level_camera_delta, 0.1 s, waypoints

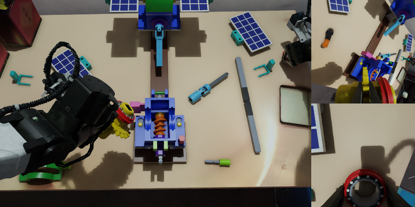R 436 839 548, -12 93 34, 94 0 33, 61. L -121 617 260, 16 81 56, 73 -48 48, 10. Camera 856, -1 91 41, 100 1 0

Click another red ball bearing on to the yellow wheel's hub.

R500500500499500500459 L526488513458489489490
